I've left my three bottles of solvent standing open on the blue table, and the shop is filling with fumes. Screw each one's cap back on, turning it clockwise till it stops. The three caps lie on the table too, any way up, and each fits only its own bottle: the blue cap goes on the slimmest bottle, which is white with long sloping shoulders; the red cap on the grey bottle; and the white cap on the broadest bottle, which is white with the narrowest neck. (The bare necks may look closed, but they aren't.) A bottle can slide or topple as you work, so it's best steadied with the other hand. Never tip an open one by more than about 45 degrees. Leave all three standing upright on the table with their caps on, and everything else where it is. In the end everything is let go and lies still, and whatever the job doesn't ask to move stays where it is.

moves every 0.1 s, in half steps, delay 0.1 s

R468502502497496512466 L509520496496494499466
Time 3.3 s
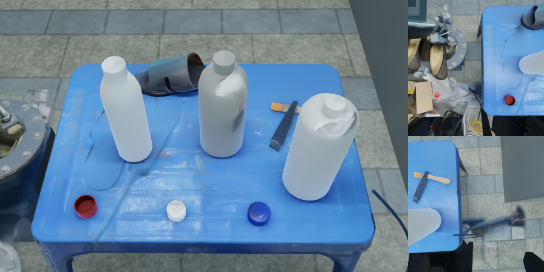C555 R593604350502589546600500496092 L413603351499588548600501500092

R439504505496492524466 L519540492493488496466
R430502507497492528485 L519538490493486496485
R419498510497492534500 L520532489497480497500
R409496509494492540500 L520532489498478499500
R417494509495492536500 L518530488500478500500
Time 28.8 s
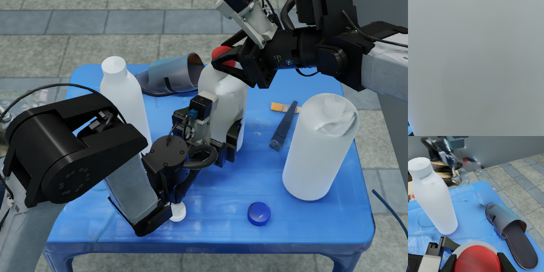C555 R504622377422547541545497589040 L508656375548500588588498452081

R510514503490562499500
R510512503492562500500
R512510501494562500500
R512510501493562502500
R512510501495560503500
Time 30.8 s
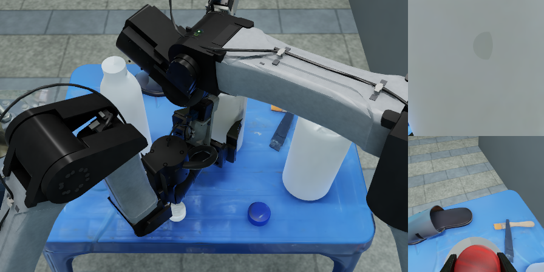C555 R508623377530552580594495467040 L508657375549500587587499451081

R497510503515526512500
R499512502510512511500
R501510502505508505500
R501510502
R501510502
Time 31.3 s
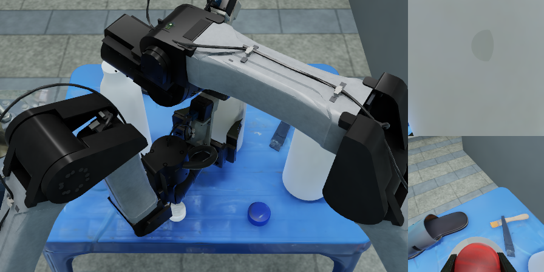C555 R508624377542550576588500452039 L508657375549500587587499451081

R501510502
R501510502
R501508502
R499508502
R498508499
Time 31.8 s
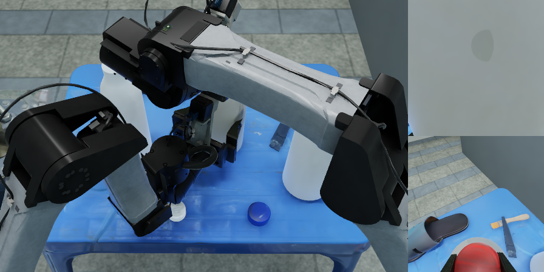C555 R508624377543548576587501450039 L508657375548500587587499452081

R498508499
R498508499
R498508499
R498508499
R498508499
R498506499
R498506499
R498506499
R500506500
R498506499
R498506499
R498506499
R500506500
R498506499
R500506500496498501540
R500506500496498501540
R504490501502500499526
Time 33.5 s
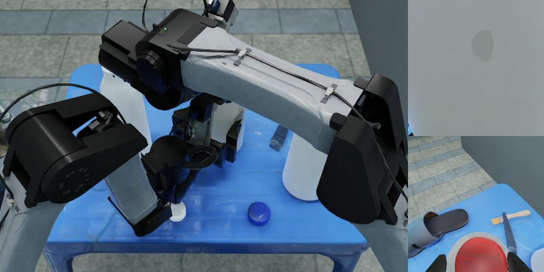C555 R507628376542552574587500451069 L508657375548500588588499452081

R510466503509500498508
R510462503511500499500
R512464503511500499500
R510466503509500498500
R508470500508500500500
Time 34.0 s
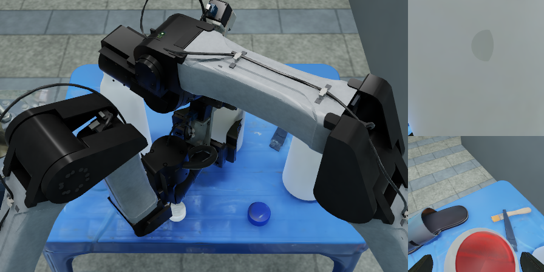C555 R507629376543552574587499451086 L508657375548500588588499452081

R506470502506484502500
R504474501503468503500
R509482496498454493500
R510494494490446483500
R503510495486442476500
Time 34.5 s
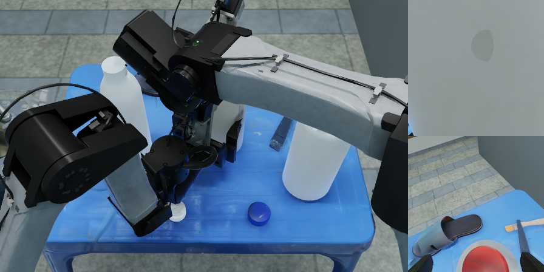C555 R507622378530546583591512461086 L508657375548500588588499452081

R495522495484438475500
R491528494483452477500
R487526493484468481500
R483524495488480489500
R482522497491486496500
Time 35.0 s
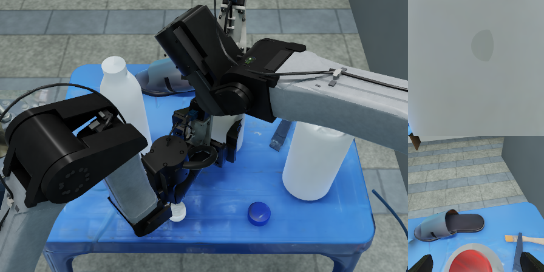C555 R509621378511547588599502487086 L508657375548500588588499452081

R486520498492490498500
R486518498494492500500
R490516499496494501500
R494514498
R496510499
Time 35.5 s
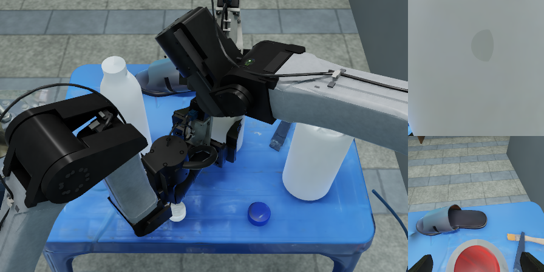C555 R507622377507549587600501492086 L508657375548500588588499452081

R498504499
hold
hold
R499502502500502500495
R499502502500502500495
R499500502500502500490
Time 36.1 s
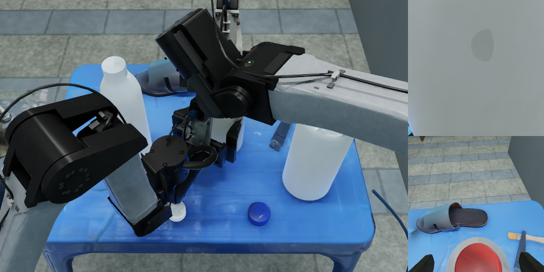C555 R507623377506550587600500492084 L508657375548500588588499452081

R499502502500502500490
R499500502500502500490
R499500502500502500490
R499500502500502500490
R499498502500502500490
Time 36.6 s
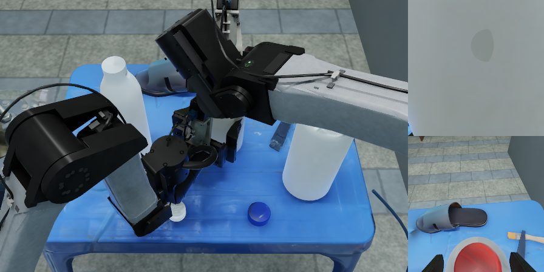C555 R507623377507550586600500492063 L508657375548500588588499452081

R499498502500500500490
R499494502501500502490
R499494502501500502490
R499494502501500502490
R499496502501500502490
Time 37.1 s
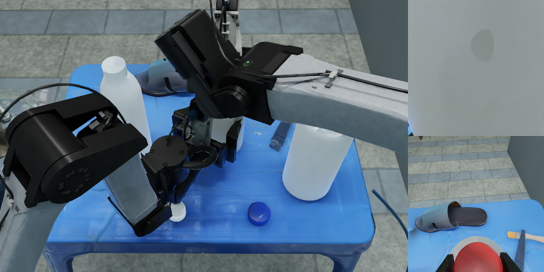C555 R507624377507550586600500492044 L508657375548500588588499452081

R499496502502500501490
R499496502502500501490
R499496502502500501495
R499496502502500501495
R502502501502512501495
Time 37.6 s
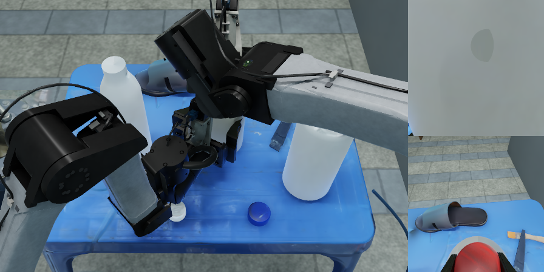C555 R507624377507550586600500492039 L508657375548500588588499452081

R502508501500524500505
R502512501501532502500
R506512500503542503500
R507512498503550503500
R509512498505556503500
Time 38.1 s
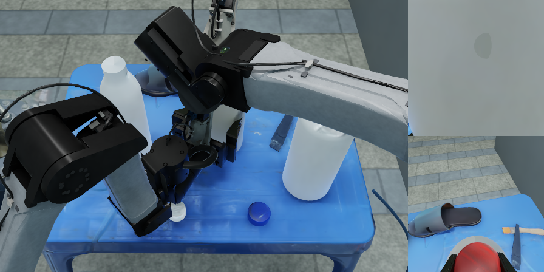C555 R507624377520553583598498478039 L507656375548500588588498452081

R512512501511562505500
R510512503517548506500
R505512503521530507500
R504512501515516506500
R502512501510512503500
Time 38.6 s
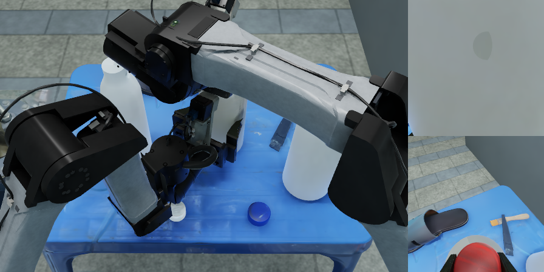C555 R508624377540552575589498455040 L508657375549500587587499451081

R502512501508510502500
R500512500506508502500
R500512500504506501500
R500512500
R500512500
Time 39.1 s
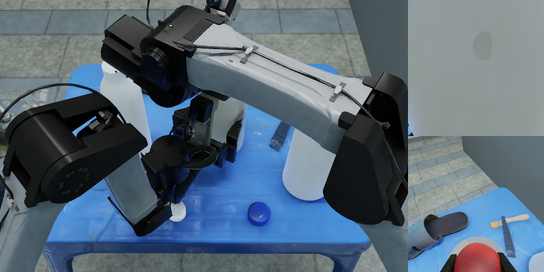C555 R508624377542549576587500451039 L508657375549500587587499451081

R500512500
R500512500
R500512500
R500512500
R500506500496500501490
R500502500
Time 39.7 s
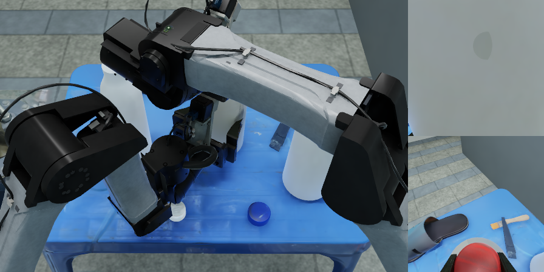C555 R508624377543548577587501450039 L508657375549500587587499451081

R500502500496500501526 L498500499500498500514
R500502500495498503526 L498500499500498500512
R501496498496496499516 L498502499500498500510
R500480494499494496500 L505486497505504497500
R502476492500494492500 L505486497505504497500
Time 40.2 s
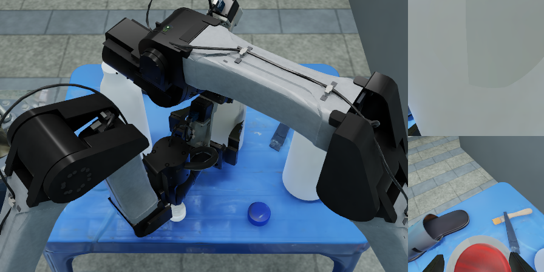C555 R508627378543552574585504448064 L507659376546502589589500454091

R502474492501494490500 L505486497505504497500
R497462487502494492500 L494472474503504497500
R494450484503494495500 L482460452
R489446480505496497500 L473444437
R483450477503496495500 L473422437506502493500
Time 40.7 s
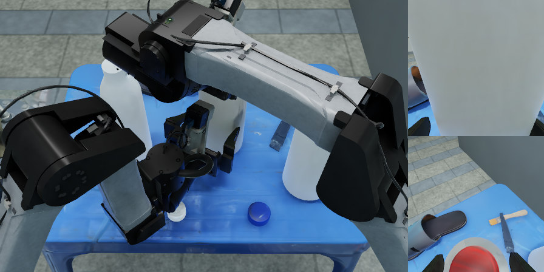C555 R509623376544552573586501448064 L504659371547505588588501453091

R500460500503498503527 L493444432496502499469
R522470526503500511527 L511476424484502506469
R547470541504504509512 L528500431477504509486
R577460545501508504500 L534502443474504504500
R563454529503506503500 L526490465482502497500
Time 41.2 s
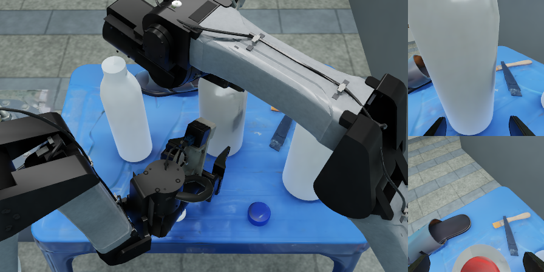C555 R511619380542553574585506447091 L503658356547520586587506451061

R560454524504504501500 L533482467483502494500
R563458527506506502500 L544482466479502494500
R549466517 L546472475484504490500
R562462522504506501500 L550462474485502486500
R566458525506508502500 L552470466479502493500
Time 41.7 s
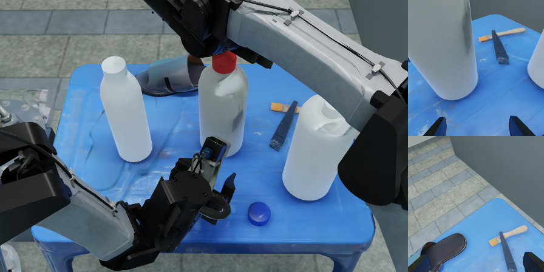C555 R522615388546551572581510442091 L506665348544540581586507449061

R555460518504506501500 L551466470484504490500
R563460521506506502500 L555460471483502487500
R566458525509506504500 L555470465477502492500
R560458516506506502500 L554468469482502489500
R566458515506506502500 L558464470481500487500
